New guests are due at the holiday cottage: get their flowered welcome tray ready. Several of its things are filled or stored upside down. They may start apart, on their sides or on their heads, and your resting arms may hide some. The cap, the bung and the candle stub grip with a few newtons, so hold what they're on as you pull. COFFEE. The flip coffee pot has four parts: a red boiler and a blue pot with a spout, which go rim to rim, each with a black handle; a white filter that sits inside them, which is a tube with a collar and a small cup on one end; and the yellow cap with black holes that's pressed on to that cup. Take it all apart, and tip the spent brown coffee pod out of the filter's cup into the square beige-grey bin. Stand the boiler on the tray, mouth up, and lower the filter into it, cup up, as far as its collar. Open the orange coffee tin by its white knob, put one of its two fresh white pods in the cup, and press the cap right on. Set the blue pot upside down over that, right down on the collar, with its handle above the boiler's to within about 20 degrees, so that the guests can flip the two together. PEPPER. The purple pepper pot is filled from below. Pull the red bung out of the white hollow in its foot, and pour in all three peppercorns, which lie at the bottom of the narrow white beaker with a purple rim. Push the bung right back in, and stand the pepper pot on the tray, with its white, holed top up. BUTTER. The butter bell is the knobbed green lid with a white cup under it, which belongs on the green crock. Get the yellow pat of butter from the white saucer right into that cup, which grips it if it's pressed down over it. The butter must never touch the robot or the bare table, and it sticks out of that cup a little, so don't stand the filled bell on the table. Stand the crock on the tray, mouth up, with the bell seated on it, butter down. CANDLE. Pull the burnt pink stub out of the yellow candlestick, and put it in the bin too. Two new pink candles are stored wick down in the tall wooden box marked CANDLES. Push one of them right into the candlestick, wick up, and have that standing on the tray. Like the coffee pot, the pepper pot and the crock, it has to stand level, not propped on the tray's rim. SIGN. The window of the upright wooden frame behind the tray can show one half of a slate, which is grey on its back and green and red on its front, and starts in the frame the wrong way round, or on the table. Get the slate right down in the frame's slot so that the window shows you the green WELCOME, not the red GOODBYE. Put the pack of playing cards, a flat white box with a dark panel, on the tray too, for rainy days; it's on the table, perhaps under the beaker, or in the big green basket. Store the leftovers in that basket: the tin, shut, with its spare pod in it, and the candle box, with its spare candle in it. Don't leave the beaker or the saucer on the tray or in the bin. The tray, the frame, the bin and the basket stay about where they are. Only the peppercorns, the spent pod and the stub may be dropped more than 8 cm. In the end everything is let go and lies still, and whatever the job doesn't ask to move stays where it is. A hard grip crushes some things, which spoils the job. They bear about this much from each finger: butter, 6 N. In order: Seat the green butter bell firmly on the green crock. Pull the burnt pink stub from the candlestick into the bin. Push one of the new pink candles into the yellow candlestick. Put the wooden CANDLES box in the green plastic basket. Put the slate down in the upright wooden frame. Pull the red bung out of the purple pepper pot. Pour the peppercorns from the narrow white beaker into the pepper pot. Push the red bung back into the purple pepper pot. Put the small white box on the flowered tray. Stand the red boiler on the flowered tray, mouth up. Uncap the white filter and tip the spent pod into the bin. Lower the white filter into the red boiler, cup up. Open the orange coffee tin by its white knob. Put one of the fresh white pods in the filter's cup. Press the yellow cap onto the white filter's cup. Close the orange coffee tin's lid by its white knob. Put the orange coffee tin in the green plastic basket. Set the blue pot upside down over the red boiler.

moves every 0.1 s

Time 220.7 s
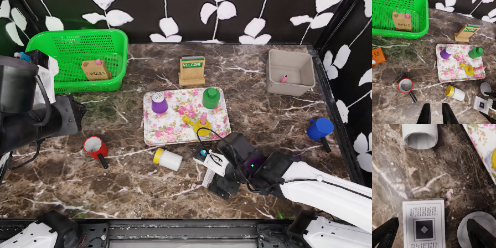C564 R524676296463590522543495590089 L445610312517575564597476503016

R506502486496495502500
R505502487496495502500
R505502487496495502500
R505502487495496502500
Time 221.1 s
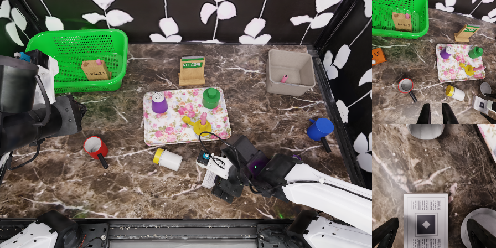C564 R526677294463591520540496591089 L445610312517575564597476503016

R504500488496497502500
R502499489496497502500
R501498491497498502500
R500498492497498502500
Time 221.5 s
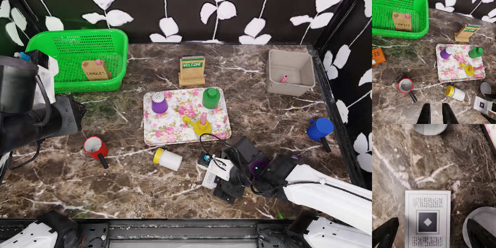C564 R526678293463591519539497592089 L445610312517575564597476503016

R500498492497499502500
R500498492497499502500
R500498493497499502500
R500499495497499502500
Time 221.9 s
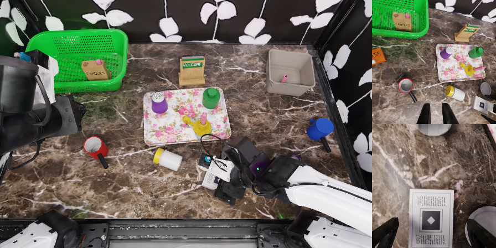C564 R526677292462591517538499592089 L445610312517575564597476503016

R501500497
hold
hold
hold
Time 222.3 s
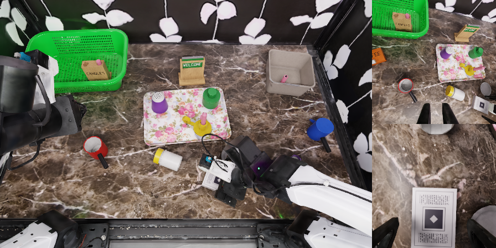C564 R526677291461591515538501593089 L445610312517575564597476503016

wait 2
R499505501
R499509500
R498512501
R497512502
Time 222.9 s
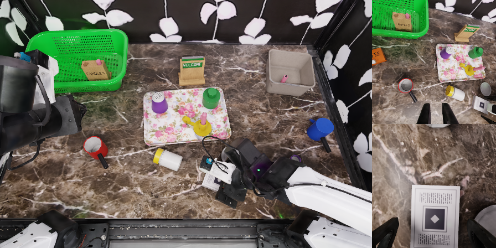C564 R527680290462591514538501593089 L445610312517575564597476503016

R496507504
R496506504
R496507504
R497510503
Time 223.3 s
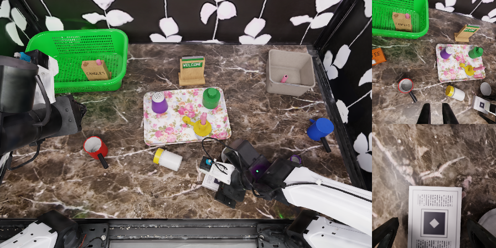C564 R527682290461591515538501593089 L445610312517575564597476503016

R497509503
R496505503
R496502503
R497501503
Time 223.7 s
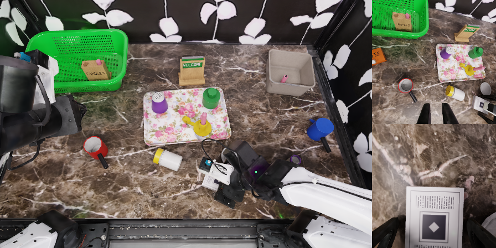C564 R527684291461591515538501593089 L445610312517575564597476503016

R498501503
R498502502
R498502502
R498501502
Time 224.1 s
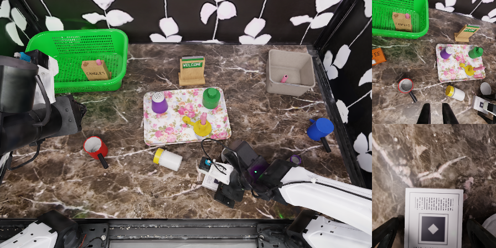C564 R526684291461591515538501593089 L445610312517575564597476503016

R499501502
hold
hold
hold
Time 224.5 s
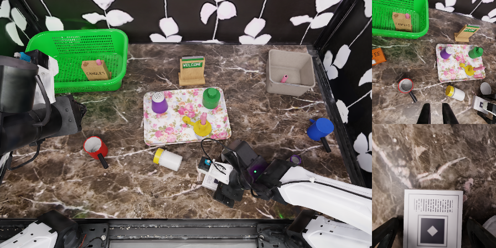C564 R526684291461591515538501593089 L445610312517575564597476503016

hold
R501500500501500500464
R501500500501500500464
R501500500500500500481
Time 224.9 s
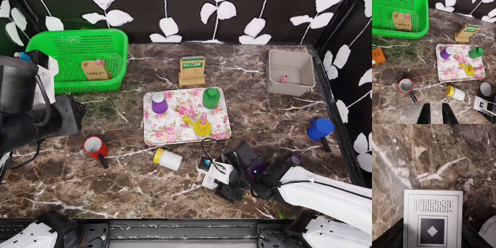C564 R526684291461591515538501593064 L445610312517575564597476503016

R501500500500500499490
R501500500500500499490
R501500500500500499490
R501495499
R500491499
R500482499
R499473500
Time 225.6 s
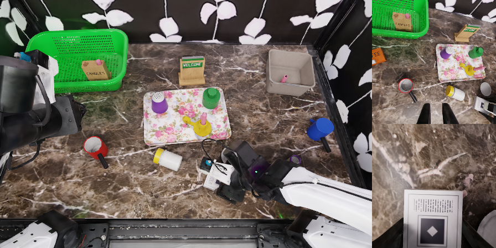C564 R527683291462591515538501592064 L445610312517575564597476503016

R496475502
R496482502
R498492499
R498494499
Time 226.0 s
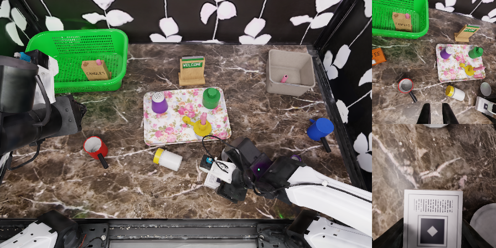C564 R528679291463592515538500592064 L445610312517575564597476503016

R496493502
R495492503
R494492503501499503490
R495494503501499503490
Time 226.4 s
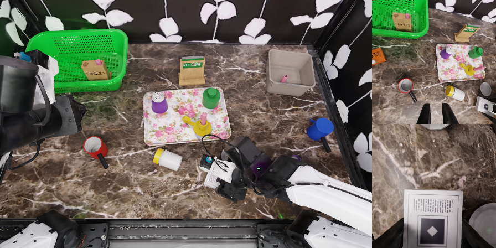C564 R527678291462591515538500592064 L445610312517575564597476503016

R496496501
R497498500
R498499500
hold
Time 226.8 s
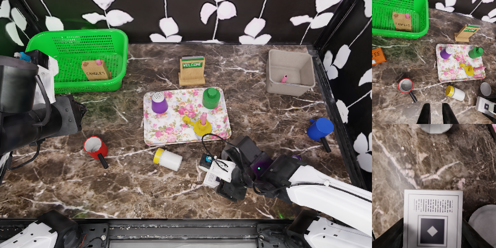C564 R527677291461591515538501593064 L445610312517575564597476503016

hold
hold
hold
hold
R502494504
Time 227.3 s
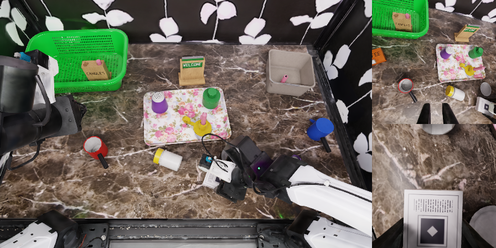C564 R526677291461591515537501593064 L445610312517575564597476503016

R505488507
R508477513500498499490
R511470516500497498490
R513468516499495497490
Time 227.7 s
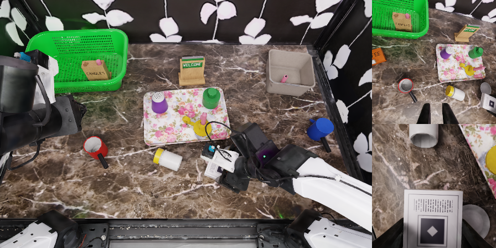C564 R527669297459589518538499593064 L445610312517575564597476503016

R514469513497493496490
R514473512496492495490
R513475512494491495490
R511479513494490495490
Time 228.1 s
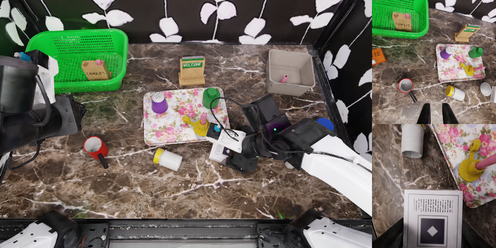C564 R530656306459589518533496594064 L445610312517575564597476503016

R509480514493490495490
R505482517494490495490
R503484519494490496490
R500488521494489497490
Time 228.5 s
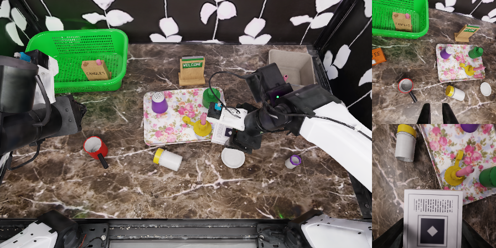C564 R530648316460591515526496597064 L445610312517575564597476503016

R498490523493489497490
R494494525493489497490
R491497526494490498490
R490500525494490498490
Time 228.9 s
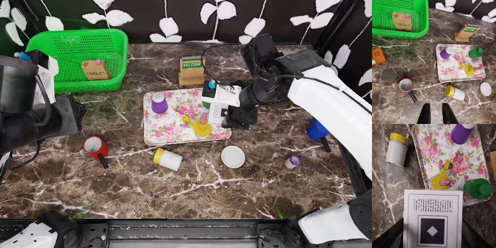C564 R527643329460591511516495599064 L445610312517575564597476503016

R490501525494490498490
R488503526493490499490
R487506526493491499490
R485510524493491499490
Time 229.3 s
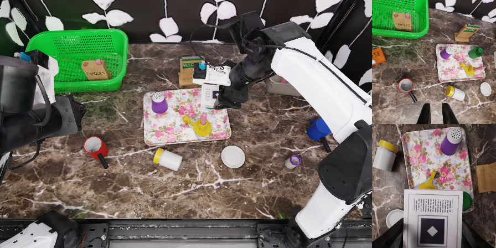C564 R522641342459591508507494600064 L445610312517575564597476503016

R482513521493491499490
R480517519492491499490
R479521519492492499490
R478526516492492499490
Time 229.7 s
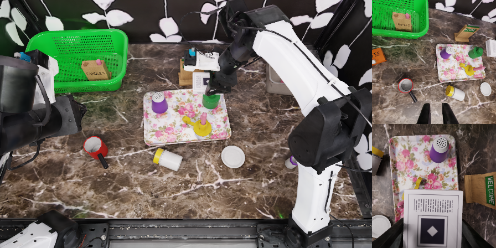C564 R516643355458590506500493600064 L445610312517575564597476503016

R476529513492492499490
R475533508492493499490
R475536506492494499490
R477541501492495499490
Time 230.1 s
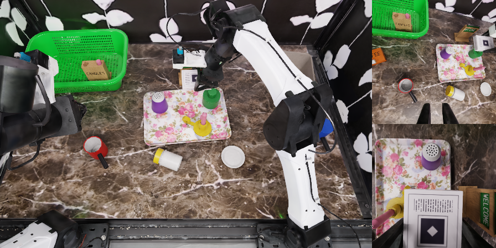C564 R508651362457590503494494600064 L445610312517575564597476503016

R478544499492496499490
R479547496493497499490
R479548497494498499490
R484548496495499500490
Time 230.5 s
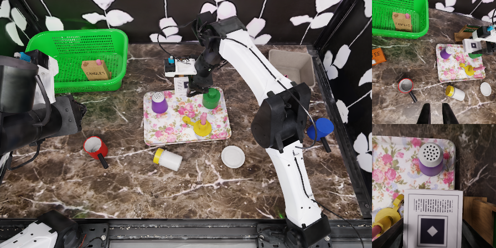C564 R502661363457590499490496599064 L445610312517575564597476503016

R490549495495500499490
R495546494494501499490
R496536496496501500490
R496530497497501500490
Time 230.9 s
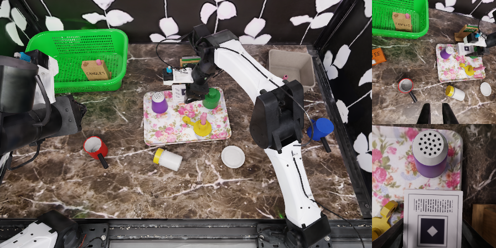C564 R501671363457590499490497599064 L445610312517575564597476503016

R497529494496501499490
R498526493495501499490
R498523492495501499490
R499524491494501499490
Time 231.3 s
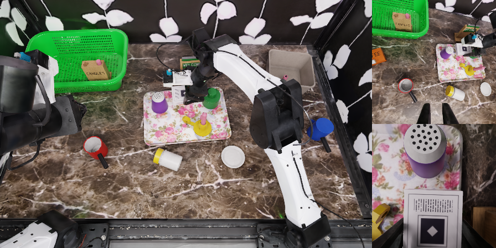C564 R500674364457590500490495599064 L445610312517575564597476503016

R500526489493501498490
R500526489493501498490
R500526489493501498490
R500525488493501498490
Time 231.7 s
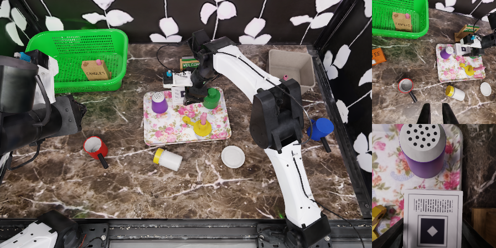C564 R500676365456590501490494599064 L445610312517575564597476503016

R501524488492501498490
R501522487492501498490
R501520487492501498490
R500520487492501498490
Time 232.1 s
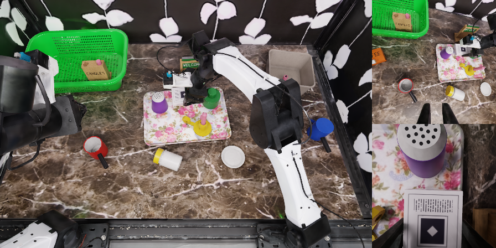C564 R500677365456590501490494599064 L445610312517575564597476503016

R501520487492501498490
R501518488493501498490
R501513491495500498490
R499504495
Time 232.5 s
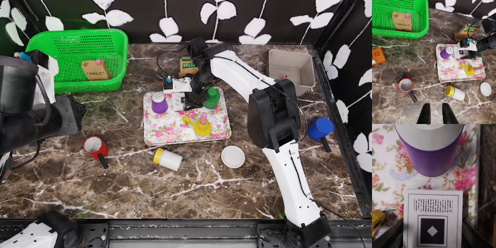C564 R500682362458591496491500600064 L445610312517575564597476503016

R499499498
R500497500
R501497500
R501497501
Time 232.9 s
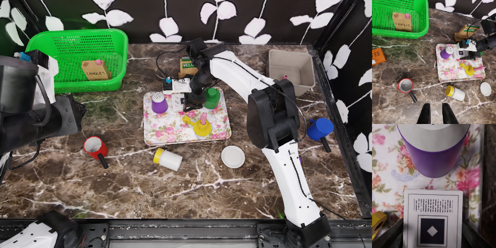C564 R500682361458591495490501600064 L445610312517575564597476503016

R500497501
R500497502
R500497502
R500497502
R500497502
R500497502
R500498502 L497509500498502501540
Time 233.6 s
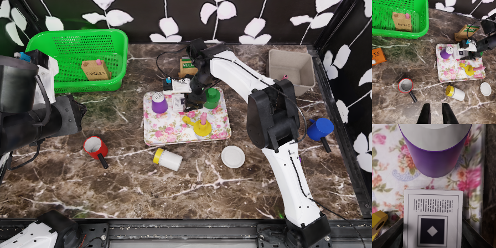C564 R500682361458591495490501600064 L445610312517575564597476503025

R500499502 L495518500496503502540
R500500502 L492530500493505504540
R500501502 L492535500491507505526
R500501502 L493537501491509505516
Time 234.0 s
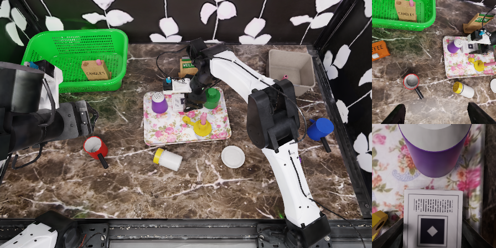C564 R500682361458591495490501600064 L441620312514581558598480504079

R500502502 L494537502491510505500
R500503501500500500514 L495538502491511505500
R500504500500500500511 L495539503491511505500
R500504500500500500508 L495539503491512505500
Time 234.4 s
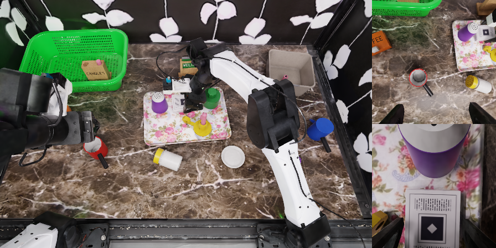C564 R500682361458591495490501600075 L437632312511587548599487500080

R501505500 L494538503491511505500
R504501501 L494538503491511505500
R507496501 L493538503491511505500
R511488502 L492539502491511504500
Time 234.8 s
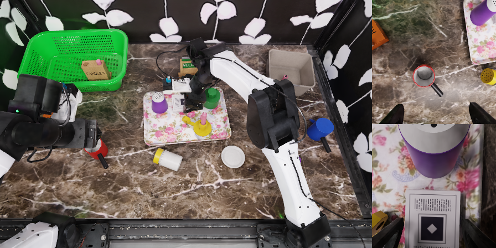C564 R500682361458590495490501600075 L434644313509593537600493494080

R513480501 L492539502491510504500
R512481501 L496526502494508503500
R514478500 L497523502495508502500
R513476499 L496521502495507502500
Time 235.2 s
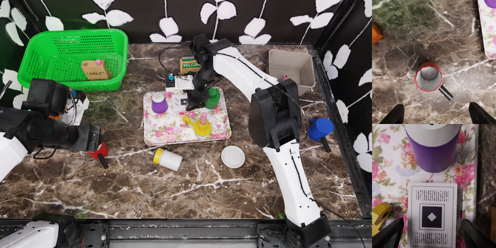C564 R502679362458591494490503599075 L432653313507595530599496488080

R512472500 L494524501494506503500
R510473501 L496520499494505502500
R508478500 L496517499496505502500
R506484498 L496514499496504501500
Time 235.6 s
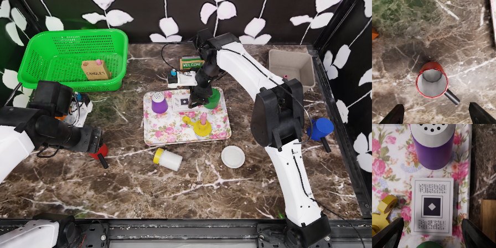C564 R504675362458591494490502599075 L430658314506597526599498484080

R505488498 L496515498496503501500
R504489499 L497514498495503501500
R504489500 L497514497496503501500
R504489500 L497513497496503501500
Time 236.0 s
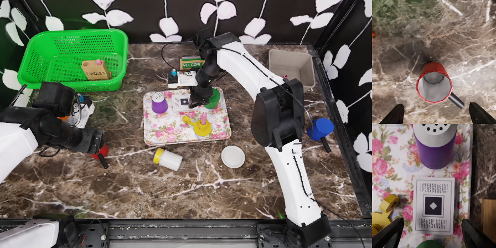C564 R504674362458591493490502599075 L430662314505597523598499482080

R503490500 L496514497495503501500
R503494500 L497511497496502501500
R502499499 L498508497496502501500
R501504498 L499505496
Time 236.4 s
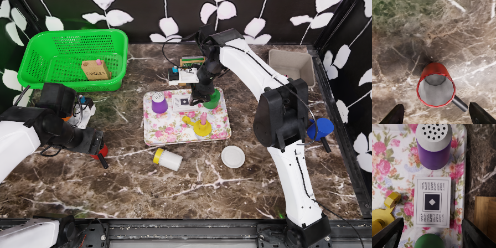C564 R505671362457590495490500599075 L429663314505598522598499481080

R501505498 L499504496
R501505498 L499504496
R500503499 L499504496
R500502500 L499504496
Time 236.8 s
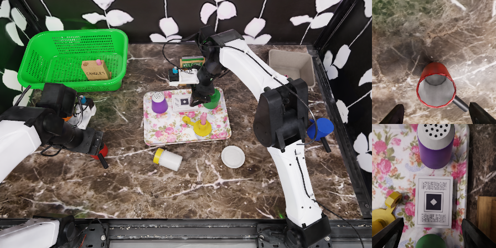C564 R505671362458591495490501599075 L429664314505598521598499480080

L499503496
L499502497
L499501497
L500501497
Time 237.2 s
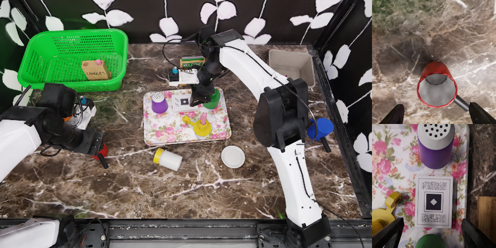C564 R505671362458591494490501599075 L429664314505598520598499480080

L500501498
hold
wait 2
L502509501
L503517503500500499500
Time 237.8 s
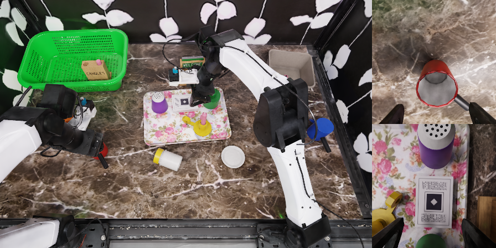C564 R505671362458591494490501599075 L429666313504598518598499480080

L504524506
L504523511503500499500
R500503500 L504518514505500499500
R500503500 L504513515506500499500
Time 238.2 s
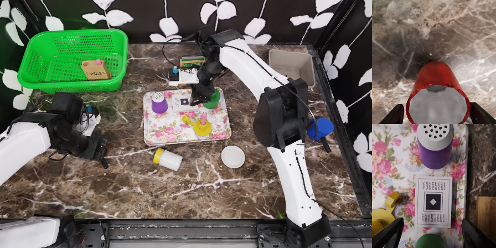C564 R505671362458590495490501599075 L429674312504599515598499480080

R500503500 L504510515506500499500
R500503499 L504508513505500499500
R500503500 L504507511504500499500
R500503500 L504504509503500499500
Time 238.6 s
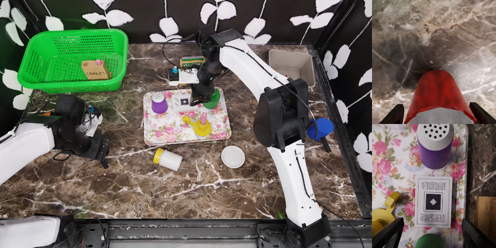C564 R505671362458590495490501599075 L429678314504599517598499480080

R500503500 L503504509503500499500
R500503500 L503505508503500499500
R500502500 L504507508503500499500
R501502500 L503505506
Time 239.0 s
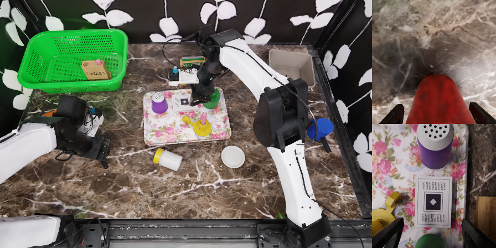C564 R505671362458590495490501599075 L429680315504598517598499480080

R500502500 L503502507503500499500
L503499507503500499500
L503498506
L503499505
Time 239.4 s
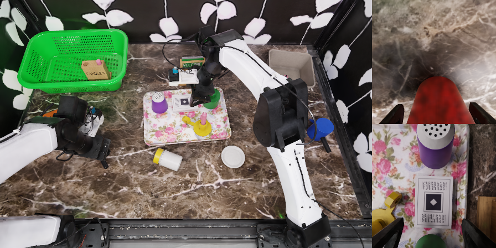C564 R505672362458591494490501599075 L429680315504598518598499480080

L503499505
L503499504
L503499503
L502499502
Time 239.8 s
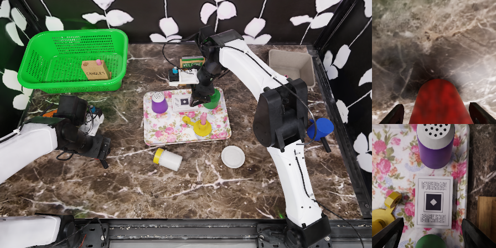C564 R505672362458591494490501599075 L429680316504598519598500480080

hold
hold
hold
L501500501500499500465
L500499501500500500465
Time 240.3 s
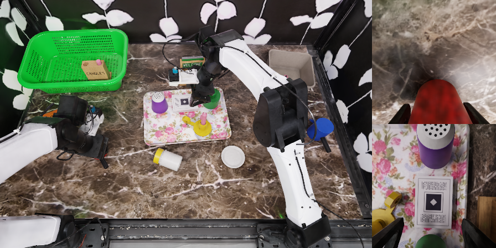C564 R505672362458591494490501599075 L429680316505598519598499480061

L500499501500500500481
L500499501500500500489
L500499501500500500489
L500499501500500500489
L499496501
L499494500
L499488500
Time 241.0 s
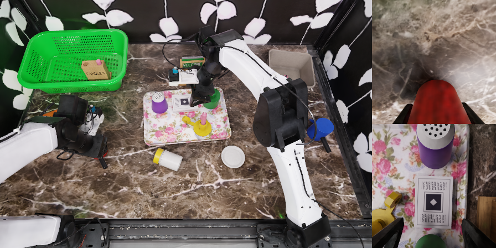C564 R505672362458591494490501599075 L429680316505598519598499481057

L499483500
L499476500
L499470500
L499476498
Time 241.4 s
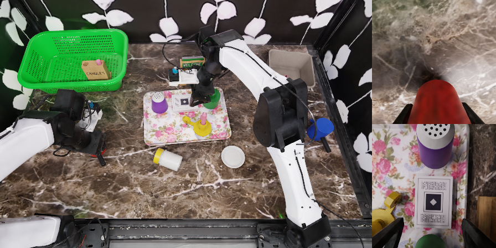C564 R505672362458591494490501599075 L429674317505598519598499481057

L499485497
L499494495
L500496496
L500495498
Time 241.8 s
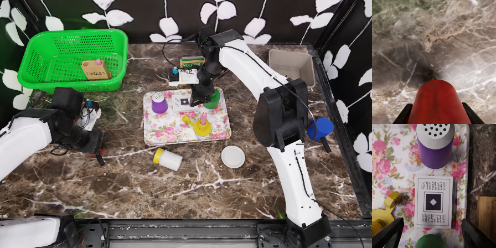C564 R505672362458591494490501599075 L429673316505598518598499481057

L500495499
L499495500
L500496501
L500497501
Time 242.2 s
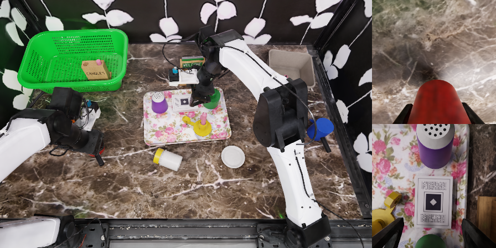C564 R505672362458591494490501599075 L429672316505598519598499481057

hold
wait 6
R506492501500502500500 L506496505
R512484502 L511492510499498500490
R522475503500504500500 L520488517499496500490
